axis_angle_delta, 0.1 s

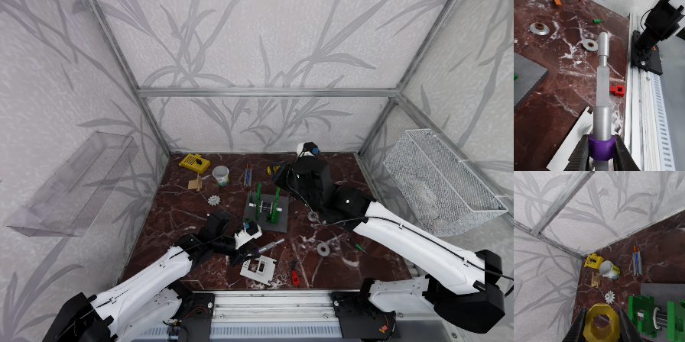R 323 -6 360, 83 41 -37, 6 -74 -67, 29. L 140 60 132, -3 -84 -54, -93 -18 33, 22. Camera -51 61 800, 64 -1 -77, -1 -100 0

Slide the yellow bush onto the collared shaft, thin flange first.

right position: -7.1 -2.2 -1.5; rotation: 0.74 0.65 -0.17 9.8; gripper: 1.9
left position: -1.4 -1.0 2.4; rotation: -0.62 -0.50 -0.61 17.6; gripper: 1.1
